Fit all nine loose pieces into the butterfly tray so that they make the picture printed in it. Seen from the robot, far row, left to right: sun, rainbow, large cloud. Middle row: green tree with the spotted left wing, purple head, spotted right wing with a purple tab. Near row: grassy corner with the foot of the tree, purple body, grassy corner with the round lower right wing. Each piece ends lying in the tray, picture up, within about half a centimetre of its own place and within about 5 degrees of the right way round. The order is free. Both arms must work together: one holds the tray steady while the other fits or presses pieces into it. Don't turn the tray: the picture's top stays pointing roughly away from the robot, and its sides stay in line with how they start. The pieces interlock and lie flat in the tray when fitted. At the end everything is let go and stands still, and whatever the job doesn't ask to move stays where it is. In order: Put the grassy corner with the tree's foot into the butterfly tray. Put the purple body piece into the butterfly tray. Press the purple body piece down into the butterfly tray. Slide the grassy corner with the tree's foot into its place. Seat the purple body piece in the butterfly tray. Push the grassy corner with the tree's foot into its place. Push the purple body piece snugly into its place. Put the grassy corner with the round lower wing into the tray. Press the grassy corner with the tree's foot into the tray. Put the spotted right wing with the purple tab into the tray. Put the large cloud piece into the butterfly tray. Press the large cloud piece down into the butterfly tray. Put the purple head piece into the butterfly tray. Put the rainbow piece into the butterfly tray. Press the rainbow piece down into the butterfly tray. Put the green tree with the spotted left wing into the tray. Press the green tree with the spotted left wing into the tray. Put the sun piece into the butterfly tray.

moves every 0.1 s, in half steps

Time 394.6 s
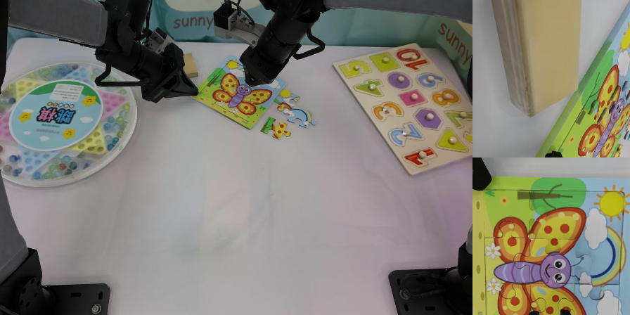C560 R515622360473595518555500584027 L487631363565574517572433516000

R562496469501492503534 L493510497496496505500
R569474470506490507511 L493508497496496505500
R564462476509486510506 L493508497496496505500
R559464477511484511500 L493508497496496505500
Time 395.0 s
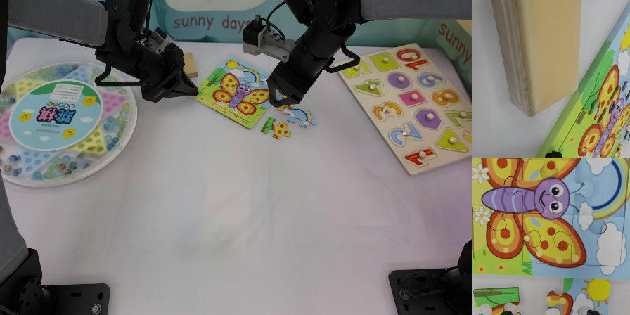C560 R529622354474595516553500585050 L487631363565574517572433516000

R557476471509482510500 L494508498496496505500
R556484469505482509500 L494508498496496505500
R534484479505486509500 L493508497496496505500
R521494487507486509500 L493508497496496505500
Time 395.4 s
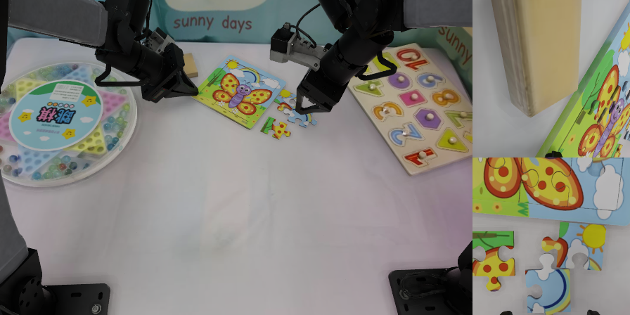C560 R539621349472595515549500587050 L487631363565574517572433516000

R512504487507486509500 L493508497496496505500
R513510488505486509500 L493508497496496505500
R510506496506488507500 L493508497496496505500
R501502503508490507500 L493508497496496505500
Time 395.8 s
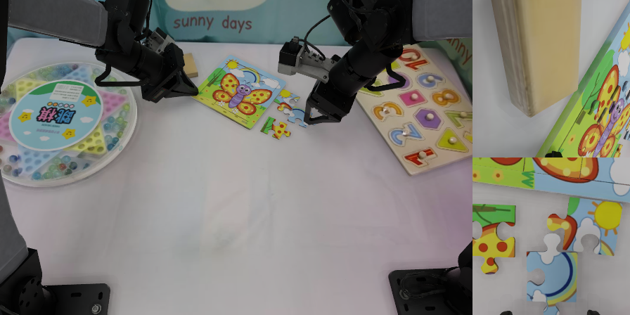C560 R543626346472595513544501590050 L487631363565574517572433516000

R492500503508492507500 L493508497496496505500
R490500503505494509500 L493510497496496505500
R490502504505496509500 L493508497496496505500
R492504503503496508500 L493508497496496505500
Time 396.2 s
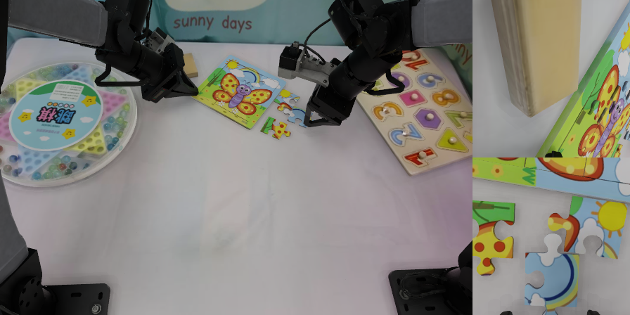C560 R543627346471594514543500590050 L487631363565574517572433516000

R492508503503496508500 L493508497496496505500
R494506504501496507500 L493508497496496505500
R493504501502498505500 L493508497496496505500
R493502501 L493508497496496505500
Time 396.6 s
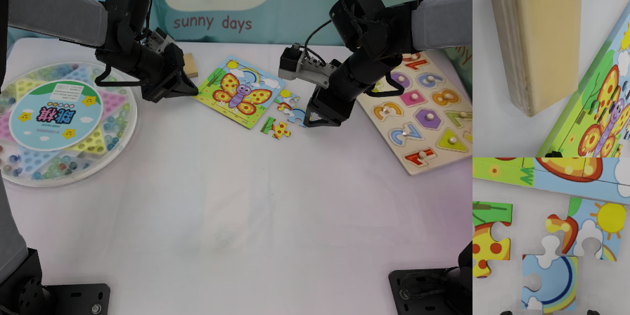C560 R543628346470594515542499591050 L487631363565574517572433516000

R494502500 L493508497496496505500
R494500500 L493508497496496505500
R494500500 L493508497496496505500
R494500498 L493508497496496505500
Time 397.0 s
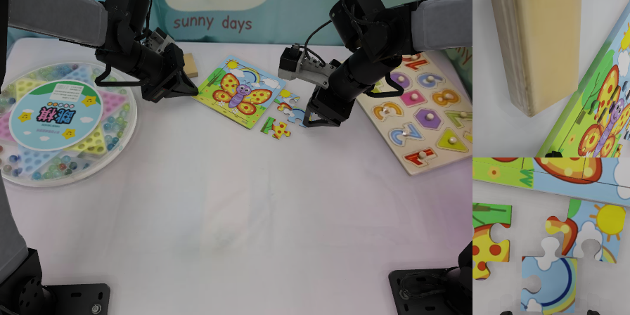C560 R543628347469594516542499591050 L487631363565574517572433516000

R494500498 L493508497496496505500
R496500498 L493508497496496505500
L493508497496496505500
L494508498496496505500
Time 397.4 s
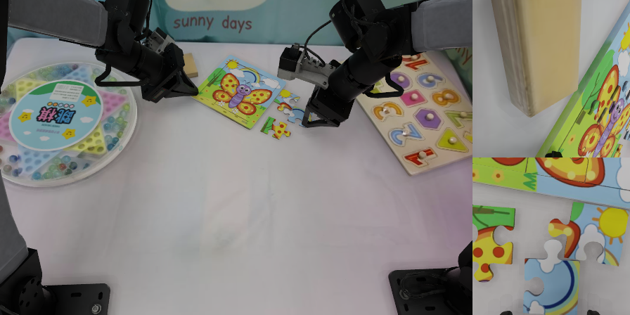C560 R542628346468593515542499591050 L487631363565574517572433516000

L494508498496496505500
L493508497496496505500
R502506501 L492508499496496505500
R503514499500502500500 L493508497496496505500
R503518499 L493508497496496505500
R504522500498504499500 L494508498496496505500
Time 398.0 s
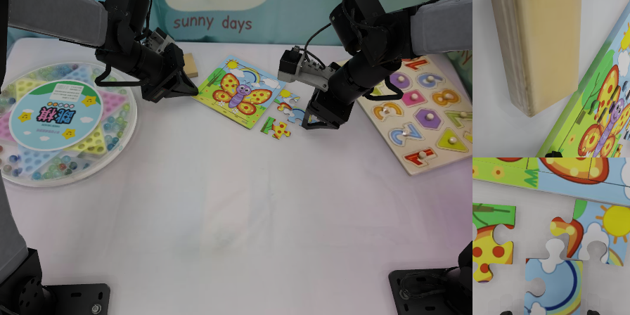C560 R542629346468593516542499591050 L487631363565574517572433516000

R504522502 L493508497496496505500
R501520503 L493508497496496505500
R504520500 L493508497496496505500
R504518500 L493508497496496505500
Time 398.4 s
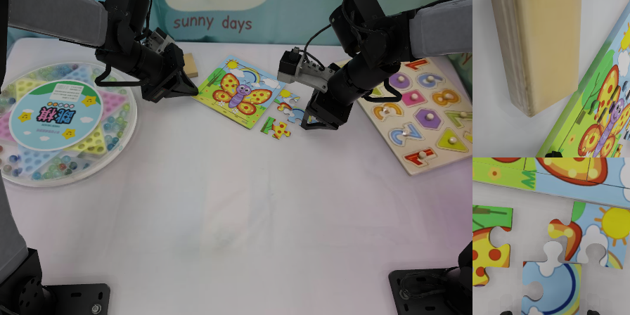C560 R542630347467593517542498591050 L487631363565574517572433516000

R503516499 L493508497496496505500
R505516498 L493508497496496505500
R505516498 L493508497496496505500
R505514498 L493510497496496505500
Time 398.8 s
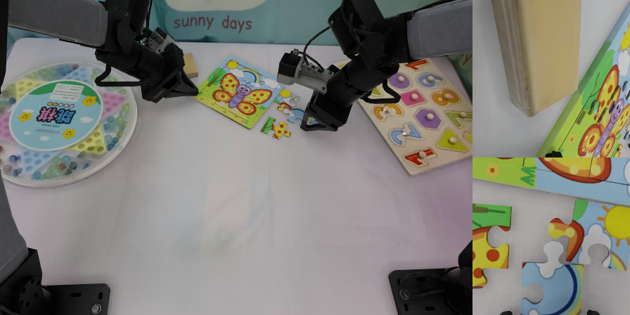C560 R542631346467593516542499591050 L487631363565574517572433516000

R503508499 L493508497496496505500
R503504499 L493508497496496505500
R502500501 L493508497496496505500
L493508497496496505500
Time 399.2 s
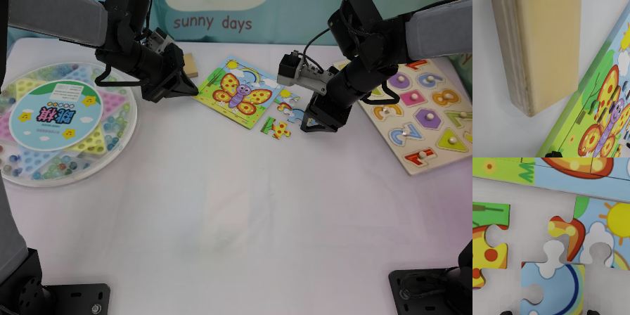C560 R542632346468593516542500591050 L487631363565574517572433516000

L493508497496496505500
L493508497496496505500
L493508497496496505500
R502502501500500500495 L493510497496496505500
R502500501500500500495 L493508497496496505500
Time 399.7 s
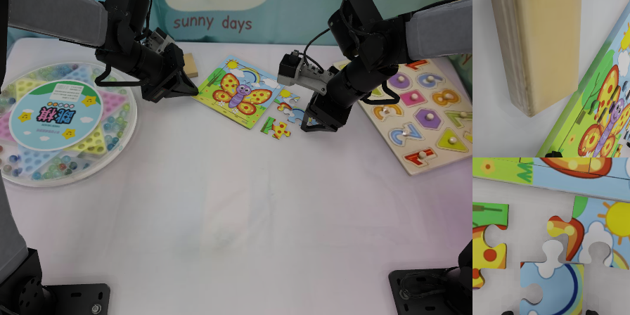C560 R542632346468593516543500590047 L487631363565574517572433516000

R502500501500500500494 L494508498496496505500
R500500500500500500494 L494508498496496505500
R501500498500500500494 L493508497496496505500
R501500498500500500494 L493508497496496505500
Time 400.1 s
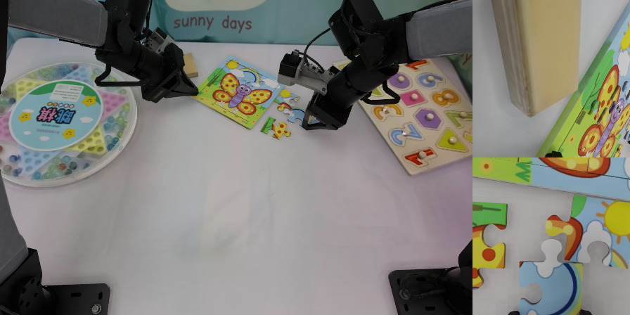C560 R542632346468593516543500590040 L487631363565574517572433516000

R501500498500500500494 L493508497496496505500
R501500498500500500495 L493508497496496505500
R501500498500500500495 L493508497496496505500
R498482504506500502507 L493508497496496505500
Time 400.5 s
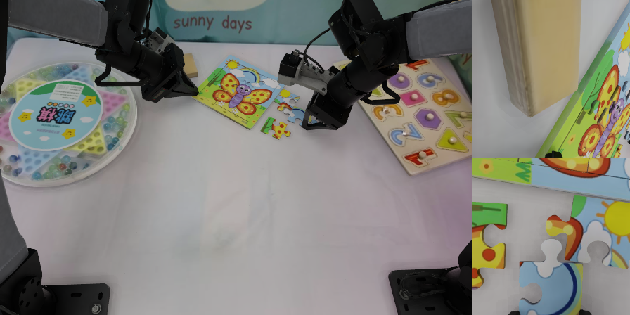C560 R542632346468593516543500590039 L487631363565574517572433516000

R496464509511500505500 L493508497496496505500
R495452511515500506500 L493508497496496505500
R494438515519500508500 L493508497496496505500
R483422526515502506500 L493508497496496505500
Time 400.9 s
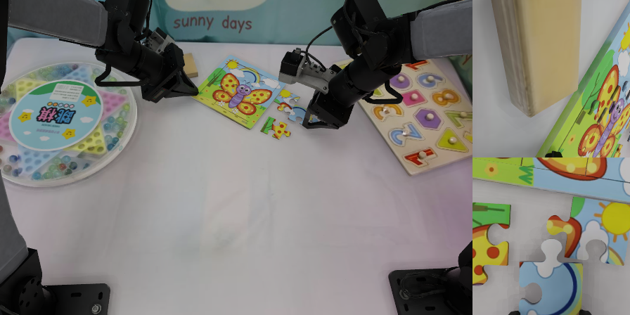C560 R542629346467593518543498590039 L487631363565574517572433516000

R476414533511506505500 L493508497496496505500
R457426552506508502500 L493508497496496505500
R441440565504508502500 L493508497496496505500
R433466563498508499500 L493508497496496505500
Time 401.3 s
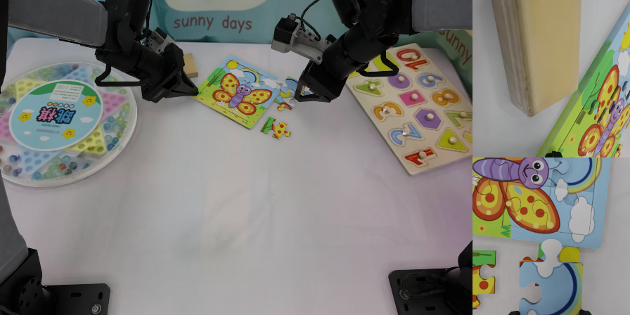C560 R536620356464590524547495588039 L487631363565574517572433516000

R434492555491508494500 L493508497496496505500
R439496555490510494500 L493508497496496505500
R439488555493510495500 L494508498496496505500
R457486536495508496500 L493508497496496505500
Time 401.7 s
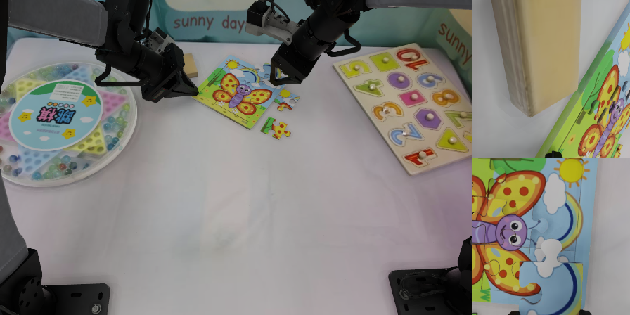C560 R526621366466592522550498587039 L487631363565574517572433516000

R465496527495508496500 L493508497496496505500
R469504522494508493500 L493508497496496505500
R466510525496508494500 L494508498496496505500
R466508521497506497500 L493510497496496505500
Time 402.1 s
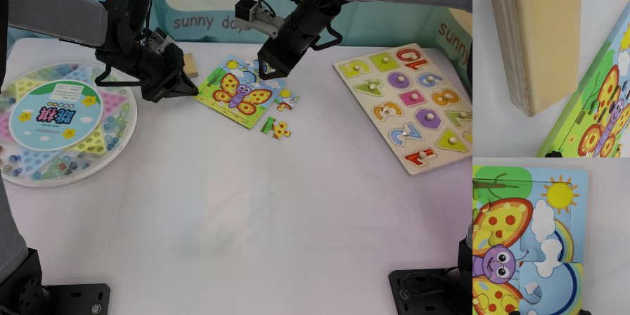C560 R522623370468593520553500585039 L487631363565574517572433516000

R476500512 L493508497496496505500
R482498508 L493508497496496505500
R487500505 L493508497496496505500
R485504505502500496500 L493508497496496505500
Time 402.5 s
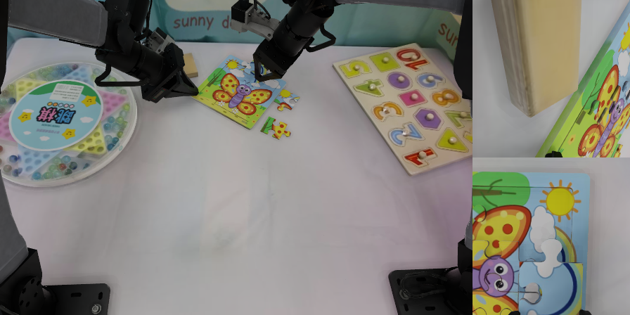C560 R520625371469593519555501584039 L487631363565574517572433516000

R485508505 L493508497496496505500
R483510506 L493508497496496505500
R482506508 L493508497496496505500
R483500510 L493508497496496505500
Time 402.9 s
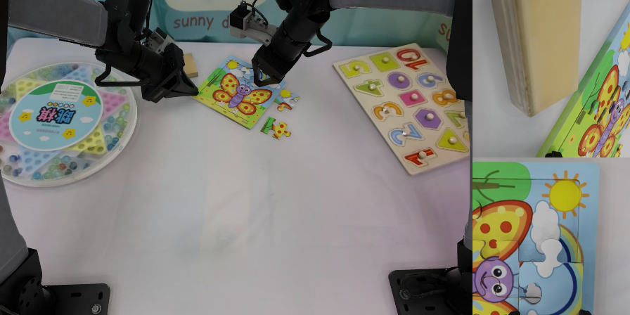C560 R520628370471594518555502584039 L487631363565574517572433516000

R484496513 L493508497496496505500
R485494511 L493508497496496505500
R485492511 L493508497496496505500
R485492511 L493508497496496505500
R485492511 L493510497496496505500
R485492509 L493508497496496505500
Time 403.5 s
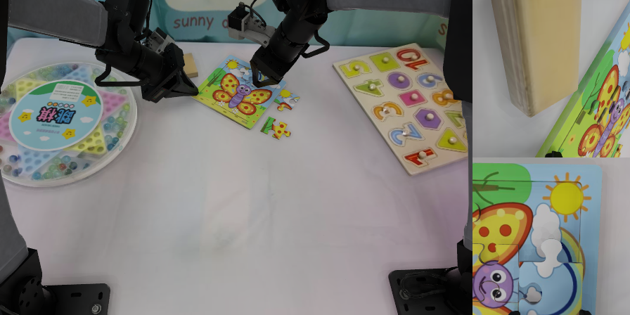C560 R519629370471594518554501584039 L487631363565574517572433516000

R487490510 L493508497496496505500
R494490509 L493508497496496505500
R497494507 L494508498496496505500
L493508497496496505500
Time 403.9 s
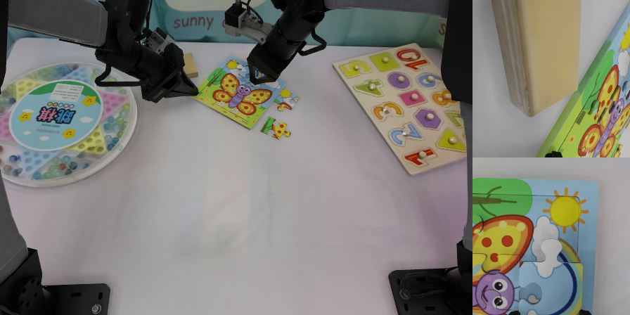C560 R518627372470593520554499584039 L487631363565574517572433516000

L493508497496496505500
L493508497496496505500
L493508497496496505500
R499506497500504500500 L493508497496496505500
R497510497 L493508497496496505500
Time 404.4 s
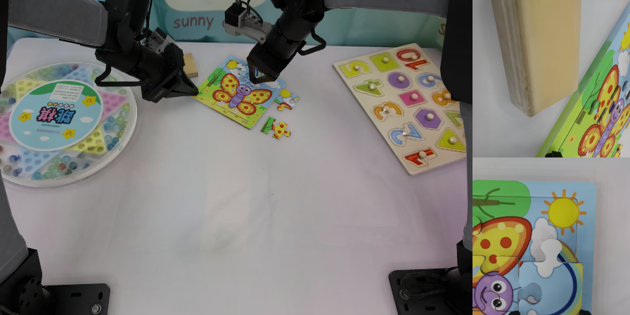C560 R518627372470593521555499584039 L487631363565574517572433516000

R495514496 L493510497496496505500
R497518492 L493508497496496505500
R499520491 L494508498496496505500
R502520490 L493508497496496505500
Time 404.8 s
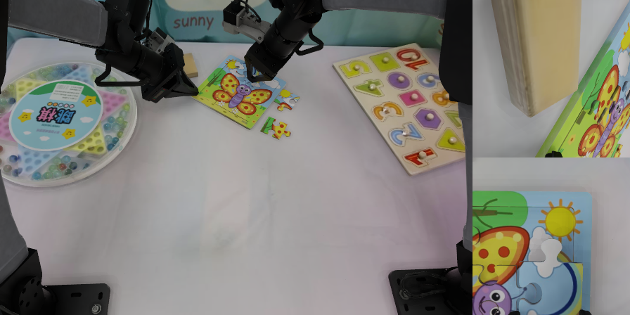C560 R517627373470593522556498583039 L487631363565574517572433516000

R505518489 L493508497496496505500
R503516486 L493508497496496505500
R503516486 L493508497496496505500
R505514487 L493508497496496505500
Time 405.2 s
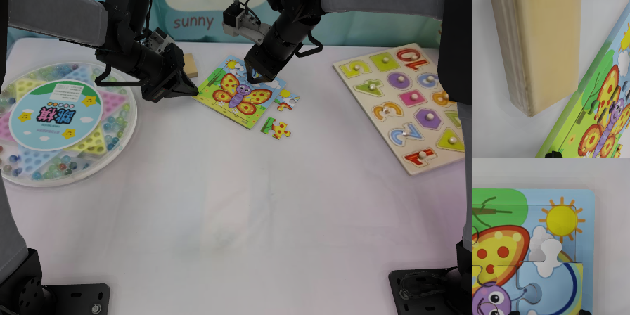C560 R517629372470593522556498583039 L487631363565574517572433516000

R504510491 L493508497496496505500
R502504496 L493508497496496505500
L493508497496496505500
L493508497496496505500
L494508498496496505500
L493508497496496505500
L493508497496496505500
R501500498 L493508497496496505500
L493508497496496505500
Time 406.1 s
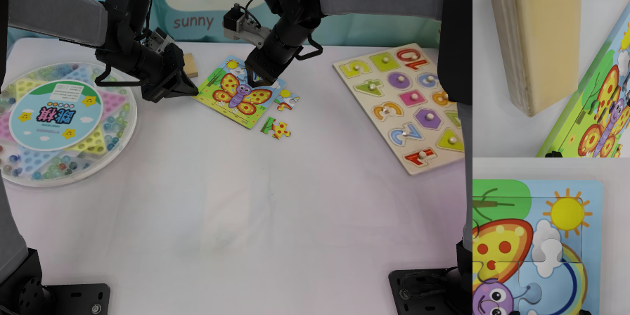C560 R517630371471593521556499583039 L487631363565574517572433516000

L493508497496496505500
L493508497496496505500
L493508497496496505500
L493508497496496505500
L493508497496496505500
L493508497496496505500
L493508497496496505500
L494508498496496505500
L494508498496496505500
L493508497496496505500
L492508499496496505500
L493508497496496505500
L493508497496496505500
R500498500500500500514 L493510497496496505500
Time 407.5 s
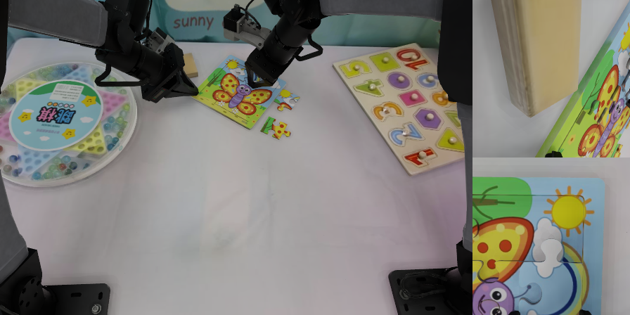C560 R517630371471593521556499583042 L487631363565574517572433516000

R500498500500500500505 L493508497496496505500
L493508497496496505500
L493508497496496505500
L493508497496496505500
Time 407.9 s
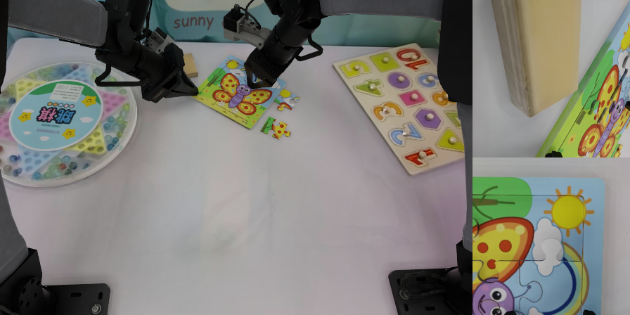C560 R517630371471593521556499583045 L487631363565574517572433516000

L494508498496496505500
L493508497496496505500
R499482502503500503500 L493508497496496505500
R496466505507500505500 L493508497496496505500
R495456507509500506500 L493508497496496505500
R495448507510500506500 L493508497496496505500
R480448518510500506500 L493508497496496505500
R467450528510500506500 L493508497496496505500
R468454526510500506460 L493508497496496505500
R479468520507500505460 L493508497496496505500
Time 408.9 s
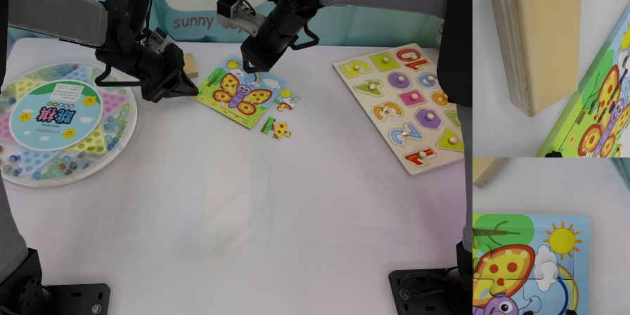C560 R513624374468591526555496583011 L487631363565574517572433516000

R496496505498502499478 L493508497496496505500
R500500504 L493508497496496505500
R500500504 L494508498496496505500
R500500504 L494508498496496505500
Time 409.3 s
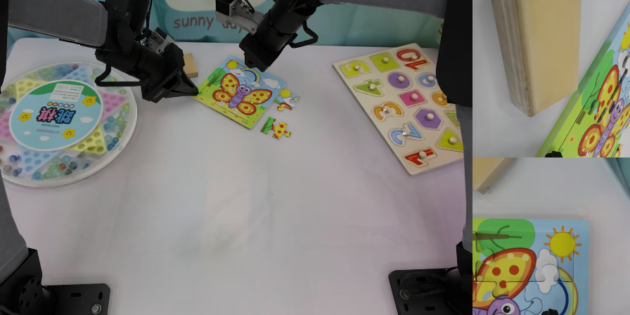C560 R513623375467591526556496583000 L487631363565574517572433516000

R502516501496500498500 L493508497496496505500
R506532496493500497500 L493508497496496505500
R507542494491500494500 L493508497496496505500
R507542494491500494500 L493508497496496505500
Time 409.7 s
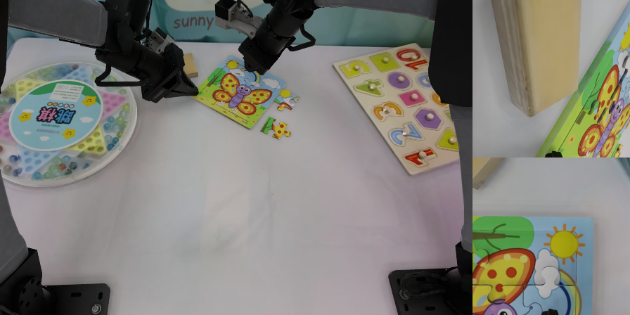C560 R513627374469592523556498583000 L487631363565574517572433516000

R507534494493500495500 L493508497496496505500
R506528496495500496500 L493508497496496505500
R505520498 L493508497496496505500
R505520498496500498500 L493508497496496505500
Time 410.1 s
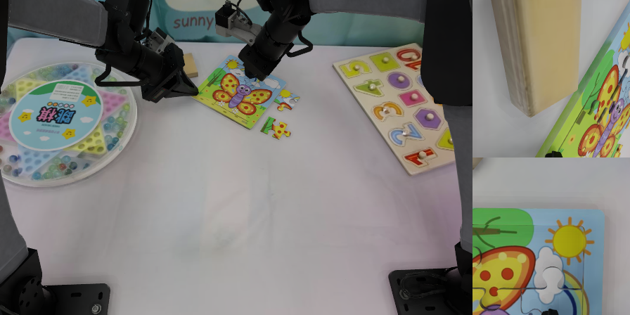C560 R513630374470593521556499583000 L487631363565574517572433516000

R505516498 L493508497496496505500
R505514498 L493510497496496505500
R504492502502500501500 L493508497496496505500
R500470504505500504500 L493508497496496505500
R499454508509500506500 L493510497496496505500
R498440510510500506500 L493508497496496505500
R508436501509500506500 L493508497496496505500
R515434495507500505500 L493508497496496505500
R521432491505500504500 L493508497496496505500
